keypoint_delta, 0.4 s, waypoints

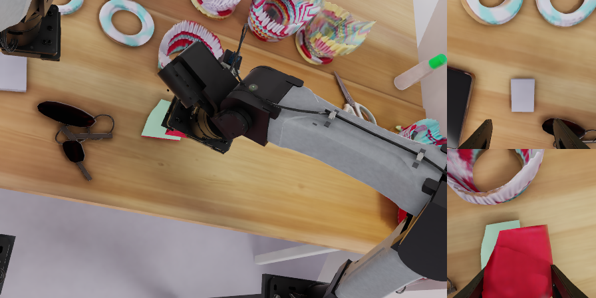R 246 647 302, 10 93 35, 96 0 -28, 63. L -39 620 359, -3 97 24, 99 0 12, 66. Camera 710, 40 85 34, 91 -42 0

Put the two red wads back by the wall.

R651507463536502505511499470 L500500500496500499504500501
